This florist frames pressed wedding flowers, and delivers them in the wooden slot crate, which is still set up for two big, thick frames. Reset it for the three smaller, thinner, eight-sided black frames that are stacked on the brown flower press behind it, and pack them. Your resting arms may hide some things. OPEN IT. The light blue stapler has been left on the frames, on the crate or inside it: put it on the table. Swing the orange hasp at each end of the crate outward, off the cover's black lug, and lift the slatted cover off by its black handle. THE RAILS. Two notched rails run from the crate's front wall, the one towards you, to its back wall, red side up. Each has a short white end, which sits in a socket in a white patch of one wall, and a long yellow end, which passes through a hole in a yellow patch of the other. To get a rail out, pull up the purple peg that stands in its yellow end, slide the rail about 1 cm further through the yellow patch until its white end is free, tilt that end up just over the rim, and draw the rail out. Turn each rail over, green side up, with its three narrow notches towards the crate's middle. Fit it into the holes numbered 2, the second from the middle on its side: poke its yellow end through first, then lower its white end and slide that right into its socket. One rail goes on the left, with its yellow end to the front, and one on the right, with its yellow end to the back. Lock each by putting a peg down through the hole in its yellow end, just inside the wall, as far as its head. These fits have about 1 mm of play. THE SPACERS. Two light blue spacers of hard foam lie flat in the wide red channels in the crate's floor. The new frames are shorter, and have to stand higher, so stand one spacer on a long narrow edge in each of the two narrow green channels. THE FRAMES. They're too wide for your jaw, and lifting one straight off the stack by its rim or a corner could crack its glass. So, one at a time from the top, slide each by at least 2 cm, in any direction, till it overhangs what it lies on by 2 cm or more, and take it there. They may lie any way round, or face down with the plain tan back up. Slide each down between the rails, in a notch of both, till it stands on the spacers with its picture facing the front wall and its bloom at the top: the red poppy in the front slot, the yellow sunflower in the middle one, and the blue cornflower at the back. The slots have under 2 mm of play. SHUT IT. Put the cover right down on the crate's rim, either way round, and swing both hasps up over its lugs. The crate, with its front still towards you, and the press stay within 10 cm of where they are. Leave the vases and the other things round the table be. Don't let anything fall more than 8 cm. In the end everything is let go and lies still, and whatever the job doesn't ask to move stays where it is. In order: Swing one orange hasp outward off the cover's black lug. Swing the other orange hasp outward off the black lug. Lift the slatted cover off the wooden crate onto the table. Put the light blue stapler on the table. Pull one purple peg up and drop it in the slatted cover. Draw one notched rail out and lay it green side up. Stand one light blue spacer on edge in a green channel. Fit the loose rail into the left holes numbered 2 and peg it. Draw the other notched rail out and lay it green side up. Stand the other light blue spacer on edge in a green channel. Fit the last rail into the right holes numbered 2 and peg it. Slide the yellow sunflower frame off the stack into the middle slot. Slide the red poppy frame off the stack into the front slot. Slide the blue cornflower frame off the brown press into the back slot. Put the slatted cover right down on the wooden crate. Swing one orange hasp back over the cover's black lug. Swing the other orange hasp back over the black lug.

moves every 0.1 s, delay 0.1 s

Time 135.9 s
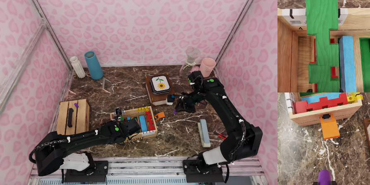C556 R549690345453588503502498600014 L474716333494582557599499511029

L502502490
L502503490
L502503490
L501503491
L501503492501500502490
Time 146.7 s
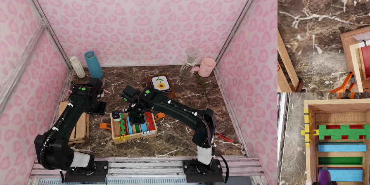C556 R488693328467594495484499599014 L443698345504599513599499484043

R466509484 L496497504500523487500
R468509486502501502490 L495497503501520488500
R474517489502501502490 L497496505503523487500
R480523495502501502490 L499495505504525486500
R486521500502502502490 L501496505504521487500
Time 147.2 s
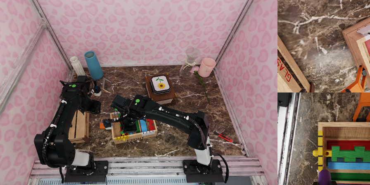C556 R480698321467594496483499599014 L437697347516598510592489463043

R489515501 L502496505506522487500
R488507500502500502490 L503495506508524486500
R489504500 L502494508511526485500
R491505499 L502493509513527485500
R492505499 L505493509515528485500
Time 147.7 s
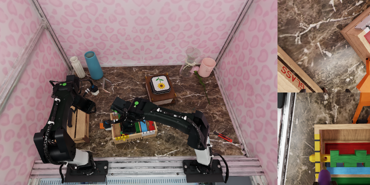C556 R479701322467594497484498599014 L432697350529595512580483442043

R493505499 L507492509516528485500
R495504500 L509492510517528486500
R498502501 L509491510519528486500
L510491510520527486500
R500498500 L511490511521526487500
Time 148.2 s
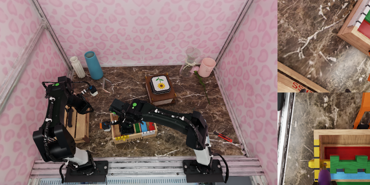C556 R477703321467594497484497599014 L430696352542589516558487420043

L512490511522526487500
L513490512522525488500
L512491510518519489500
L511492508513513491500
L510493506509507492500
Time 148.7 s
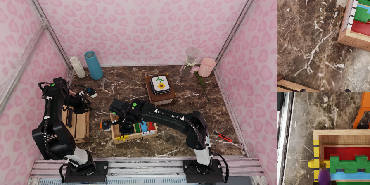C556 R477703322467594497484497599014 L431695355552583519536498407043

L509494505506504493500
L508494505505503493500
L508494505505502493500
L507495504504501494500
L506496503502501495500
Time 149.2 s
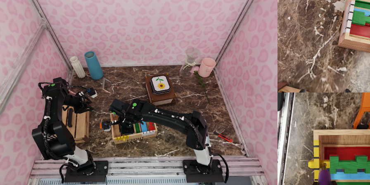C556 R477703322467594497484497599014 L432694356556580521533502406043

L504498501501500497500
L502500500
hold
hold
hold
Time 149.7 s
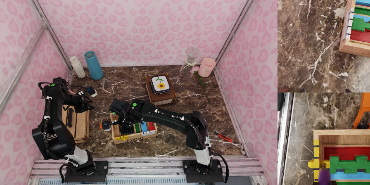C556 R477703322467594497484497599014 L433693357558578522533502406043

L500501498
L500501498
L500501498
L500501498
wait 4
R500503500
R500507500499500498490
R500511500
R499514500498500497490
R500518501499500497490
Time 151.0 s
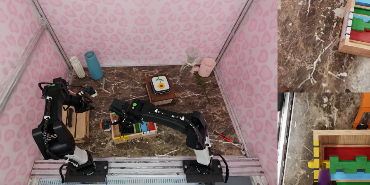C556 R477702322467594497484497599014 L434694357558578522533501406043

R500521501
R500523502499500498490
R501526502499500499490
R501525502
R500522503500500501490
R499516503
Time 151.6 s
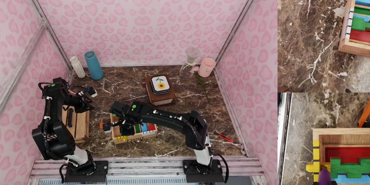C556 R478707321468595497484498599014 L433694357558578522533502406043

R499512503
R500507502
R500505502
R500505502
R500503502
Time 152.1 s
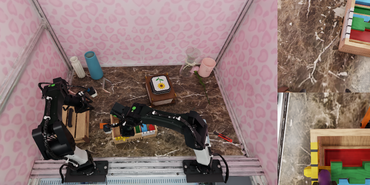C556 R477711321467595497484497599014 L433694357558579522533502406043

hold
hold
hold
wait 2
R500499500500500501516
R499499500500500501516
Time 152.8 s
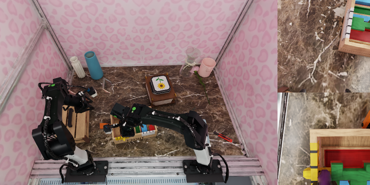C556 R477712321467594497484497599015 L433694357558579522533502406043

R500499500500500501514
R501498500
R502499499
R503500500
R503487500
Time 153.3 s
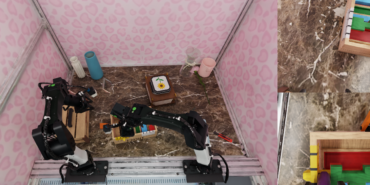C556 R477711321465594497484497599029 L433694357558579522533502406043

R504473501
R512466509
R520465518500501499500
R533478523499502498500
R538488525498502497500
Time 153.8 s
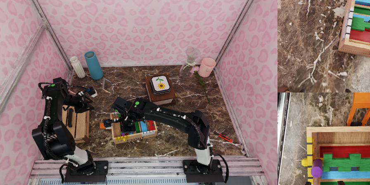C556 R481701327464593499486496599029 L433694356558579522533502406043

R536494521498501497500
R536499517497499497500 L515502502498503502495
R536501514497499497500 L530503503496505503495
R537501514497499498500 L542504504495506505500
R527500508498499498500 L530503506497503505500
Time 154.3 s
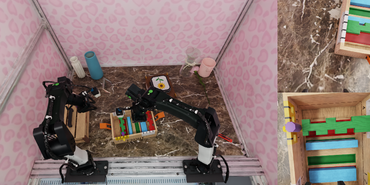C556 R493698337464593499490497599029 L439694356558580516529499404039

R528499507498498499500 L527503507498501506500
R530500507497498499500 L529503507499500506500
R537501508496499499500 L538503506499502507500
R528500506497500499500 L527501507500500505500
R528500503 L526501506501499505500
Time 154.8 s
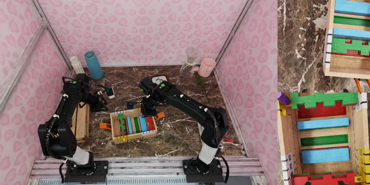C556 R507696344463593500493497600029 L456696353553585505520493402039

R530500502497499500500 L529501507502498505500
R537501503496499500500 L540501504502501506500
R530501502497500500500 L530500505503500504500
R529501500497499500500 L527500505504498504500
R531502497497499501500 L530500505504497504500
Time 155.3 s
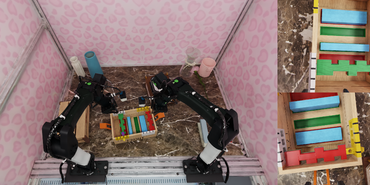C556 R519695348461592502496496600029 L467698351548588502518492402039

R537501497496500501500 L540500500504499504500
R529501498496500500500 L531499502504499502500
R528500495497499501500 L529500502505498501500
R530502492496499502500 L531500501505497501500
R534503490496499502500 L538501497506499501500
